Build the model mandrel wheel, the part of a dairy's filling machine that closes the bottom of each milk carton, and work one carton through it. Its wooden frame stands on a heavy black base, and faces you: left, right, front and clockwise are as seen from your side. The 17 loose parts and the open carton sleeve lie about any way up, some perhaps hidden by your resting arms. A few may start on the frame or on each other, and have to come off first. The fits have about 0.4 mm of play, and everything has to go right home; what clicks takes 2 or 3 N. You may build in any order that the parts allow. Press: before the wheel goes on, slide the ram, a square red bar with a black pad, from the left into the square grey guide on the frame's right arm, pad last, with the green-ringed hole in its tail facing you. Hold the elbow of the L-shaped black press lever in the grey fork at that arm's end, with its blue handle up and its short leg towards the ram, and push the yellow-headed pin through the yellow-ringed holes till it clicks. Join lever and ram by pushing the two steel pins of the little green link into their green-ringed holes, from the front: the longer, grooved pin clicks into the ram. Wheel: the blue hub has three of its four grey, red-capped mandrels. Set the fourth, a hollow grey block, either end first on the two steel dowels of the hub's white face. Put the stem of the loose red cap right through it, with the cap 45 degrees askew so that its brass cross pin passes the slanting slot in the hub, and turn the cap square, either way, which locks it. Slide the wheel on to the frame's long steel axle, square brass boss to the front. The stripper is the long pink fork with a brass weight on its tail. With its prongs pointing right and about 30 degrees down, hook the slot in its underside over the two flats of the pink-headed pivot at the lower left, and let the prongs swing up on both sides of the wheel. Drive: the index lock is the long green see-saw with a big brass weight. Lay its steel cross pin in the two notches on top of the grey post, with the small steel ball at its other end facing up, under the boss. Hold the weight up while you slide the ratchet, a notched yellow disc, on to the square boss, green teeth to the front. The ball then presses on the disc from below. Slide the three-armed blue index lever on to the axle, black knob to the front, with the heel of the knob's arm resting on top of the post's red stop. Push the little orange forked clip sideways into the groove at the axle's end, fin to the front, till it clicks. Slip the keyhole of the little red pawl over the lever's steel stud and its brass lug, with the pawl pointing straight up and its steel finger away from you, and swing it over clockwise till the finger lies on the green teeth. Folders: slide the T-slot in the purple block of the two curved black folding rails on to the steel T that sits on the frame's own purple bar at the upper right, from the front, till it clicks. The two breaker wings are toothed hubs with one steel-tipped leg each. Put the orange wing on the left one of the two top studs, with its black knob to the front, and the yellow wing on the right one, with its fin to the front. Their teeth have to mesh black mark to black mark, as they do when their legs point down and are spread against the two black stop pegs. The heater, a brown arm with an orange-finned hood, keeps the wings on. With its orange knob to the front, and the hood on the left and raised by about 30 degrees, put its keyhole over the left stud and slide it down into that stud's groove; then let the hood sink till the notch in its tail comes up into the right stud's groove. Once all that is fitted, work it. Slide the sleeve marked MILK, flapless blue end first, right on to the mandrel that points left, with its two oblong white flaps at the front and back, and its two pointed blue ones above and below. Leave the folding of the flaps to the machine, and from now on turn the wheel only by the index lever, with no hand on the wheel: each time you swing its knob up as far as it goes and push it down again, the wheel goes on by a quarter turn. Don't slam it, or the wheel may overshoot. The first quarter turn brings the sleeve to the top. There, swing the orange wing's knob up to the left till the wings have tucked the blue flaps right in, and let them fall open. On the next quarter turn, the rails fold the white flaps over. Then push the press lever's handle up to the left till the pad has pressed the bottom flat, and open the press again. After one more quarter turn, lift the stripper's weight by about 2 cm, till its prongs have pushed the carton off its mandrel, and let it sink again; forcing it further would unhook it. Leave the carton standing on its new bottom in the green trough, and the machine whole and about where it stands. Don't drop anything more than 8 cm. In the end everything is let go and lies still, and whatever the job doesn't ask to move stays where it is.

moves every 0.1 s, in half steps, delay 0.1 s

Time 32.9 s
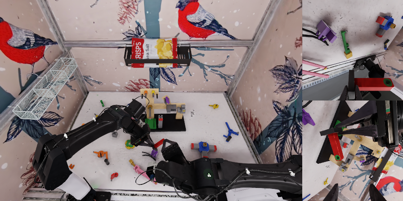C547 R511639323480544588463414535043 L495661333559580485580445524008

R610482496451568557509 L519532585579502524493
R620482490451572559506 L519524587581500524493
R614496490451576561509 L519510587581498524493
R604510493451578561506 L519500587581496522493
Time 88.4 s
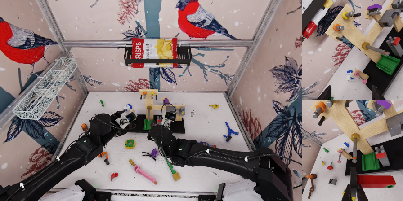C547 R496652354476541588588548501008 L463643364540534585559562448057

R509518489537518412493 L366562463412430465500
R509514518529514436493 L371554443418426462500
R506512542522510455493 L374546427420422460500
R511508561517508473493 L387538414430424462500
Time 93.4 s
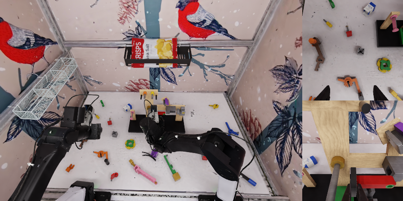C547 R497660380506527596600499494008 L425650348503580560600500496059

R488498503 L496502500
R488498503
R488498501
R490498501
R490500501
R490500501
R490500501
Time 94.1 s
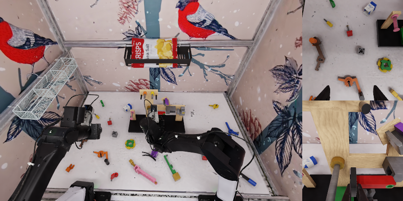C547 R497660381506527596600500494008 L425650348502580560600500496059

R490500501
R490500501
R490500501
R494498500
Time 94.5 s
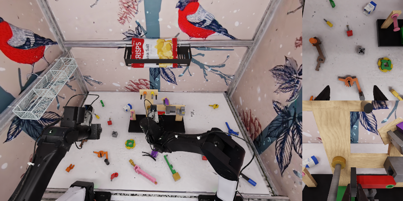C547 R497660381505527596600500495008 L425650348502580559600500496059

R496500500
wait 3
R498498506
R497496510
R495494518502494506493
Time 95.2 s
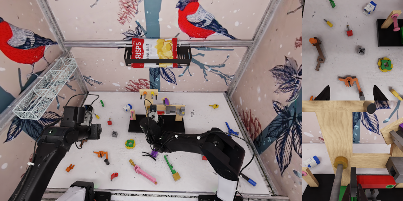C547 R496661381504527596600501496008 L425650348502580559600500496059

R493492522505490510493
R493492518505488512493
R497494510503482516493
R500498502501476522493
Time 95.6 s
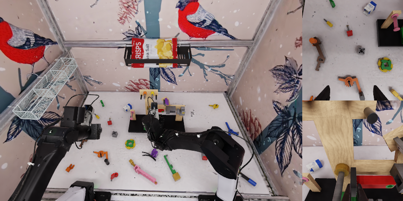C547 R495659384499525597600506499008 L425650348502580559600500496059

R510502497501478518493
R514492493501482516493
R508474492505488516493
R503466490505492514493
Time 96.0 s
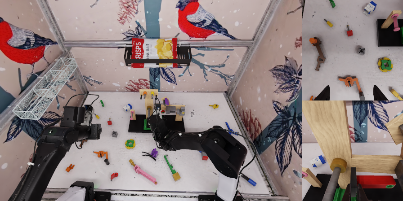C547 R497663385490528596599510507008 L425650348502580559600500496059

R501470490505496512493
R504476492505498510493
R506480492504498508493
R508482492502500508493
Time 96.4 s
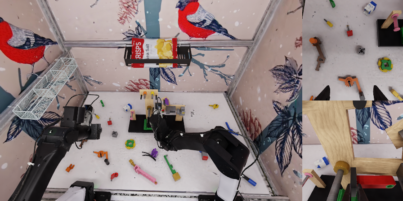C547 R497662385487526596599513510008 L425650348502580560600500496059

R508484492502500506493
R508482492502500506493
R508482492502500506493
R508482492502500506493
R508482492502500506493
R508482492502500506493
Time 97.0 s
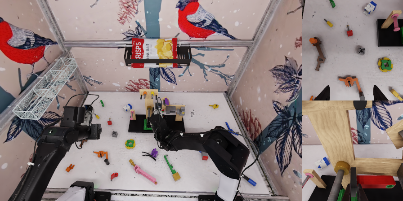C547 R496661385487526596599513510008 L425650348502580560600500496059

R508484494502500506493
R504490496
R502496498
hold
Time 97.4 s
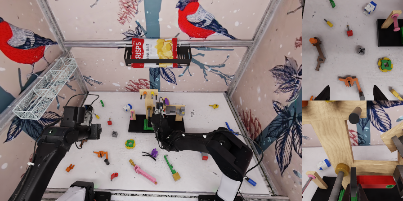C547 R497659384486525596598515511008 L425650348502580560600500496059

hold
R504502500
R504502498
R504500498
R504496500
R502496500
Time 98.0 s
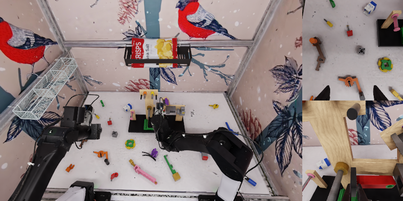C547 R498660384486525596598515511008 L425650348502580560600500496059

R502496500
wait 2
R502498500
R504498502
R508498502
R510500501
R512500501500502500493
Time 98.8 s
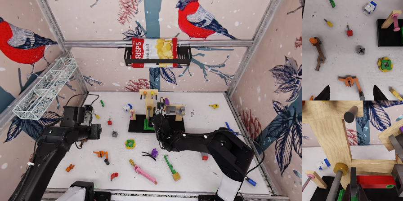C547 R498659384486525596598515510008 L425650348502580560600500496059

R512500501500504500493
R510498501
R510496499502504498493
R510496499502506496493
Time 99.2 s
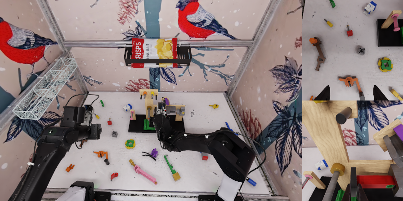C547 R500659384487525596598516510008 L425650348502580560600500496059

R510496497502508496493
R512500501501514488493
R516504503499522482493
R518508507499528476493
R515510513501532472493
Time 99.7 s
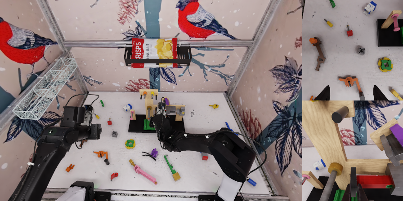C547 R501660384489526596599514507008 L425650348502580560600500496059

R515510511501530474493
R515510509501524478493
R512508507501520480493
R510506507501516484493
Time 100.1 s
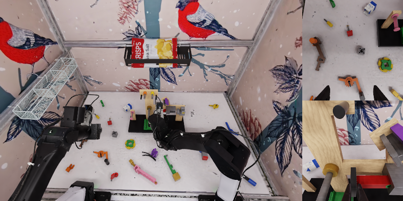C547 R501661385499527596600507499008 L425650348502580560600500496059

R508506506501514484493
R504504504501510488493
R504504504501510488493
R502502504501510488493
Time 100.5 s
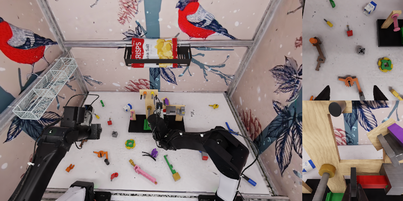C547 R502661385502527596600505497008 L425650348502580560600500496059

R502502504501510488493
R502502504501510490493
R502502504501510490493
R502502504501508490493
R502502504501508490493
R502502504501508490493
R502502504501508490493
R502502504501508490493
R500502504502508492493
R498500502500506494493
hold
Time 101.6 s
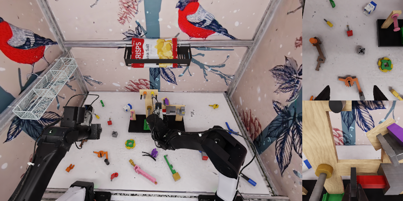C547 R502662386506526596600501494008 L425650348502580560600500496059

hold
hold
hold
R504498502
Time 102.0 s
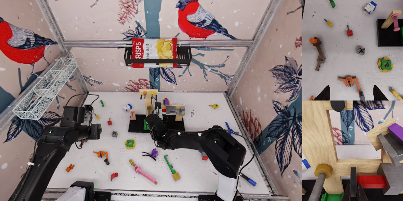C547 R502662386507527596600500493008 L425650348502580560600500496059

R508498504502502500493
R516498505504504500493
R524498505504506500493
R530500504504506500493
R534500502504506500493
R540500502504506500493
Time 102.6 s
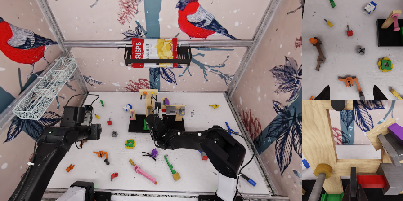C547 R503662386507526596600499493008 L425650348502580560600500496059

R544500502
R550500501
R556500501
R556500501498506500493
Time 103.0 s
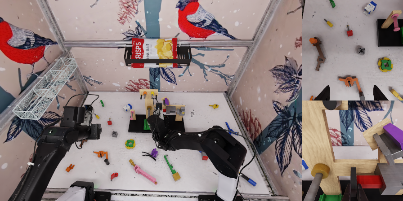C547 R504662386507524597600499493008 L425650348502580560600500496059

R554500503498506498493
R554500503498506498493
R554500501498506500493
R552500501500508500493
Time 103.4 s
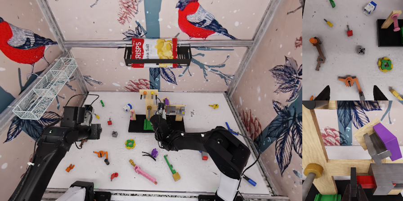C547 R507662386507525597600499493008 L425650348502580560600500496059

R550500501500508500493
R544500502500506500493
R542500502500506500493
R540500502500506500493
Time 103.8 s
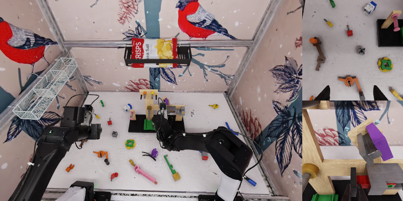C547 R509662386507525597600499493008 L425650348502580560600500496059

R538500502500506500493
R538500502500506500493
R538500502498506500493
R536500502498506500493
R536500502498506500493
R536500502500506500493
R536500502500506500493
R536500502500506500493
R536500502500506500493
R536500502500506500493
R532500502498506500493
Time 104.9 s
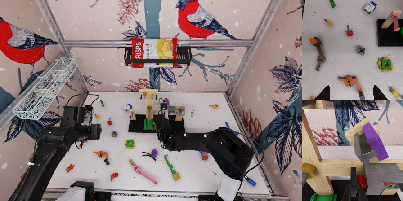C547 R510662386507525597600499493008 L425650348502580560600500496059

R524500503498506498493
R518500503500506498493
R514500503500506500493
R514500503500506500493
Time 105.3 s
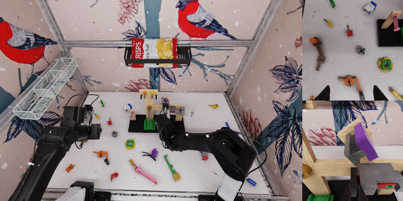C547 R512662386507525596600499493008 L425650348502580560600500496059

R514500503500506500493
R514500503
R514500503
R508500502500504500514
R500500500500502500506
R496500500500500500500
R504500502500504498504
R502500502500502500507
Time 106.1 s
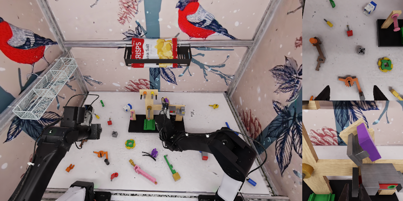C547 R511662386506525597600500494014 L425650348502580560600500496059

R504500502500502498505
R508500502
R508500502
R508500502
R508500502
R508500502
R508500502
R506500502
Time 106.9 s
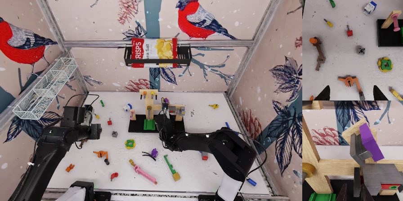C547 R511662385505525597600499495019 L425650348502580560600500496059

R506500502
R506500502
R506500502
R506500502
R506500502
R506500502
R506500502
R506500502
R506500502
R506500502
R506500502
R506500502
R506500502
R506500502
R506500502
R506500502
R506500502
R506500502
R506500502
R506500502
R506500502
R506500502
R506500502
R506500502
R506500502
R506500502
R506500502
R506500502
R506500502
R506500502
R506500502
R506500502
R504498492
R501498484
R502494464500506500500
R505490444498508500500
R502490422496506500510
R483496409492496500510
R464512418482480505515
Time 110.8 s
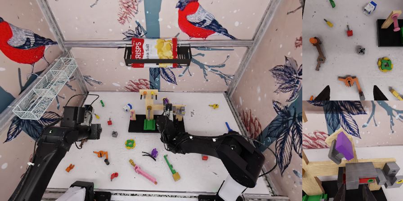C547 R517657380515523596599499484026 L425650348502580560600500496059

R460526434472470509510
R482536465459468518515
R493546480449466527511
R503546484442466533516
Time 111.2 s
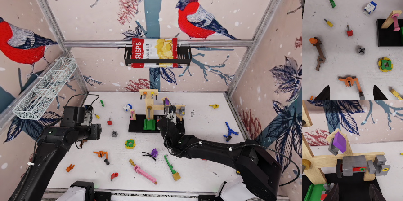C547 R520654373513530595599502486045 L425650348502580560600500496059

R499538478440468541510
R488528467444468545515
R482524457446470545510
R473528447450472543515
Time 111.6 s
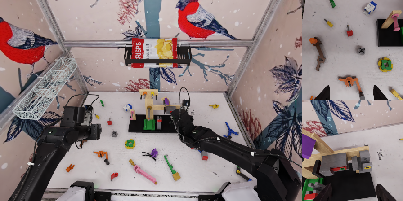C547 R532654374507549587598514484064 L425650348502580560600500496059

R469528444452474541510
R467524440454476540516
R467520438454478542511
R468514432454480544509
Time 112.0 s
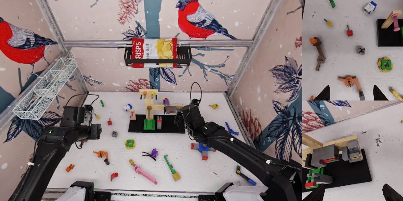C547 R538655369499563578595526480083 L425650348502580560600500496059

R468512424452482549500
R478522421444488545500
R488534423438492541500
R509564435424502532500
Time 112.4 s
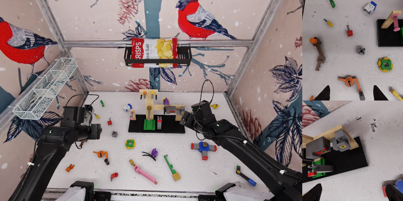C547 R544655362492574567589536471089 L425650348502580560600500496059

R523592445411510527500
R533612446401516525500
R535618440395520526500
R532604432400524531500
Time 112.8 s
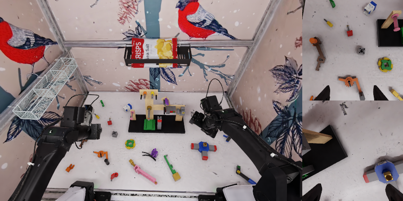C547 R559666359497593537580525445089 L425650348502580560600500496059

R527588435406528537500
R507578440424526538500
R489572446438522537500
R462556454456512534500
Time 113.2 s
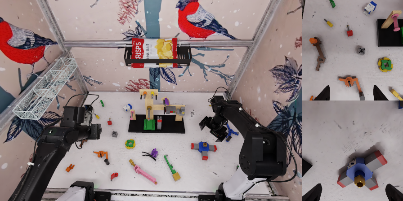C547 R573681355495600500565503424089 L425650348502580560600500496059

R446542463470506532500
R438524471480502529500
R439518473483500527500
R441516477483500525500
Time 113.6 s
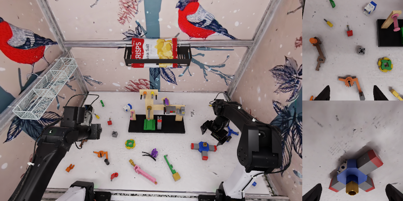C547 R574686352491599491561499421089 L425650348502580560600500496059

R443514479485500525500
R443514479485500523500
R443514479485500523500
R443514479485498525500
R443514479485498525500
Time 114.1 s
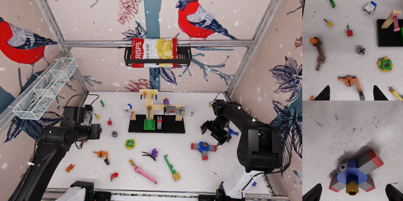C547 R574686352490599491561499421089 L425650348502580560600500496059

R443514477485498525500
R443514477485498523500
R443514477485498523500
R443512479485498525500
R443512479485498525500
R443512479485498525500
R443512479485498523500
R445512479485498523500
R451510479485500523500
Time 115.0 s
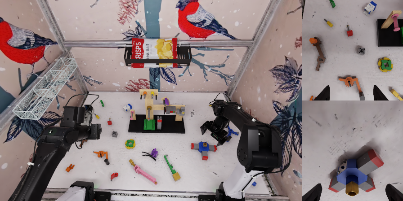C547 R574686352490599490561499421089 L425650348502580560600500496059

R451510479485498521500
R453510478485498521500
R453508480487498521500
R453508480487498521500
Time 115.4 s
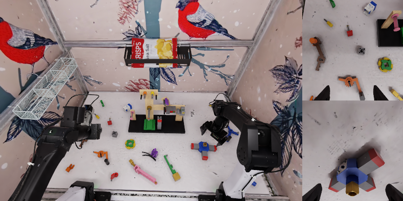C547 R574687351489599490561498421089 L425650348502580560600500496059

R453508480487498519500
R455508480487498519500
R455508480487498519500
R453508480487498521500
R453508480487498521500
R453508480487498519500
R455508480487498519500
R455506480487498519500
R453508480487498521500
R453508480487498521500
R453506482487498519500
R455508482487498519500
R455508482487498519500
R453506482489500521500
R453506482489500521500
R453506482489498519500
R455506482489498519500
R455506482489498519500
R455506482489498519500
R453506482489498519500
R453506482489498521500
R453506482489500521500
R453506482489498521500
R455506482489498519500
R455506482489498519500
R455506482489498519500
R453506482489498519500
R453506482489498519500
R453506482489498521500
R453506482489500521500
R453506482489498521500
R455506482489498519500
R455506482489498519500
R455506482489498519500
R455506482489498519500
R453506482489498519500
R459506482489500519500
R463506484489500517500
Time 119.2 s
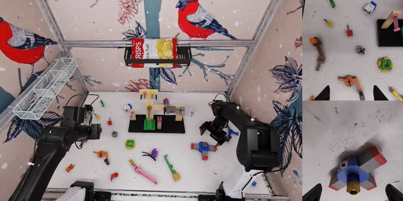C547 R572687351488599489561499421089 L425650348502580560600500496059

R465506484489500517500
R467506486489500515500
R467506486491500515500
R467504488491500515500
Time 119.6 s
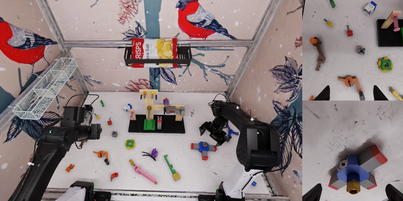C547 R572687351487598488561498421089 L425650348502580560600500496059

R467504488491500515500
R467504488493500514500
R467504488493500514500
R467504488493500514500
R467504488493500514500
R467504488493500514500
R471504489493500512500
R480502491493500510500
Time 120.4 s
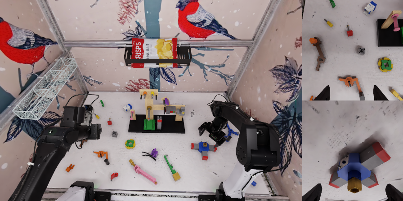C547 R570687350484598487562499421089 L425650348502580560600500496059

R488502495494502506500
R494500496
R496498498
R496498500
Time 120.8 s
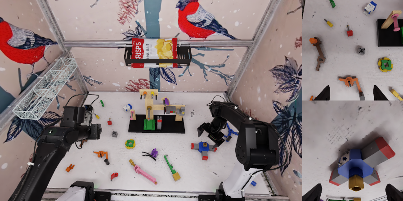C547 R568688349482597484561499421089 L425650348502580560600500496059

hold
hold
hold
hold
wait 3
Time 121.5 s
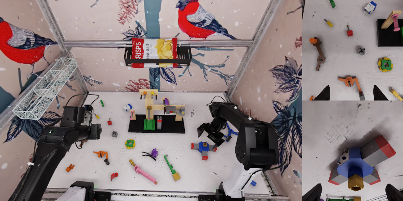C547 R568688349481597483561498421089 L425650348502580560600500496059

R500498504
R500498504
R500498504
R500498504
R500498504
R500506506504500502500
R498514506506500502500
R498528502506500504500
R498538496
R498540492
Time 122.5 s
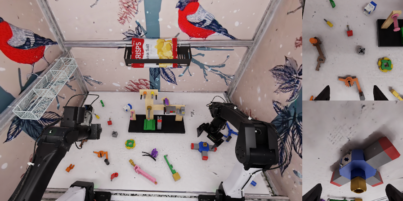C547 R567689349480597485561500421089 L425650348502580560600500496059

R500528498504502502500
R498524498
R496524496502500502500
R496524492
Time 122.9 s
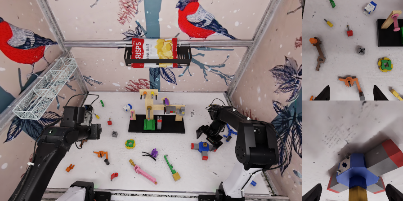C547 R567693348479597486560501420089 L425650348502580560600500496059

R493524490
R495524490
R495522490498500500500
R498518492
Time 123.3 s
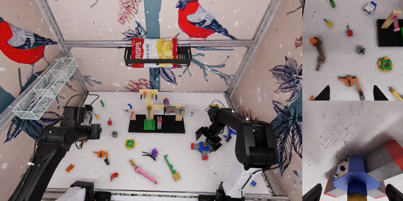C547 R566695347478597485561502420089 L425650348502580560600500496059

R498516492
R498514492
R498512492
R500510492
